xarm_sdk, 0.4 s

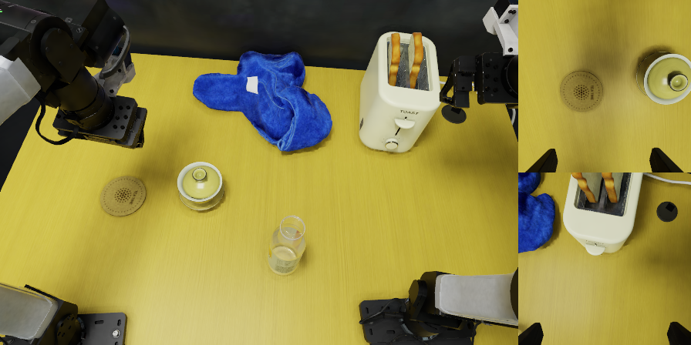R 274 -358 301, 46 1 -89, -3 -100 -3, 95. L 273 199 216, 20 -4 -98, -24 -97 -1, 71. Camera -83 3 710, 50 -5 -87, -5 -100 3
right.set_servo_cartesian([274.4, -357.9, 300.9, -178.3, -27.2, -2.4])
right.set_gripper_position(850)
left.set_servo_cartesian([272.7, 199.4, 216.0, -179.6, -11.5, -13.7])
left.set_gripper_position(635)

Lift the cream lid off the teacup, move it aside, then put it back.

left.set_servo_cartesian([277.0, 102.9, 147.8, -179.4, -1.6, -17.7])
left.set_gripper_position(514)
